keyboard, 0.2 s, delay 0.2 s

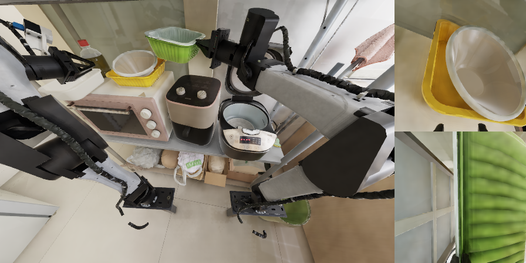R 3 92 477, -79 -14 59, -16 99 2, 4. L -391 141 434, 35 28 89, 85 -49 -17, 28. Camera 557, -2 76 65, 100 3 0

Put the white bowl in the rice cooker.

R> d5 w1 x4 L> d1
